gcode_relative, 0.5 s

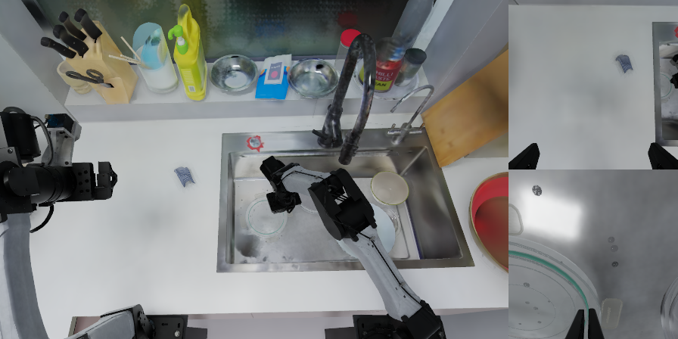R 390 -55 -180, -1 0 -100, 27 -96 0, 6. L 268 357 312, 49 0 -87, 2 -100 1, 95. Camera 0 21 861, 46 2 -89, 0 -100 -2

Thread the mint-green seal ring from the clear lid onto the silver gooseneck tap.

T1 G91 G1 X0.3 Y-0.2 Z0.4 A0.0 B0.0 C0.0 S5.2
